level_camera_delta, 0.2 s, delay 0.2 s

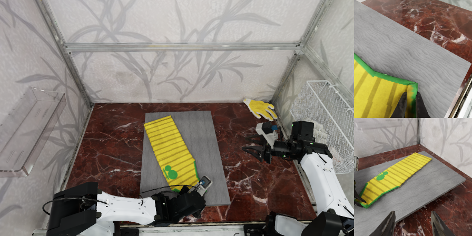R 271 634 416, -84 35 41, 45 2 89, 49. L 101 783 284, 59 57 56, 68 2 -74, 12. Camera 897, 0 76 65, 100 0 0

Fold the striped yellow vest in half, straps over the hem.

R500500500500500500501 L501483499487501492488
